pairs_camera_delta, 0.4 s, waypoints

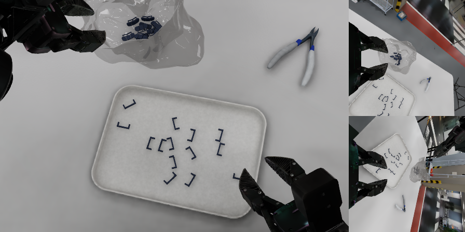R 138 86 768, -34 -46 82, 89 -45 12, 37. L -136 -157 790, 42 -14 90, 50 86 -10, 36. Camera 852, -7 -37 -92

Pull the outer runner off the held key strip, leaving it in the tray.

R: position x=+22 y=-3 z=-10 rotation rx=-0.5 ry=+1.1 rz=+1.8 | L: position x=-9 y=+14 z=-6 rotation rx=+0.3 ry=+1.0 rz=-2.0 grip=+1
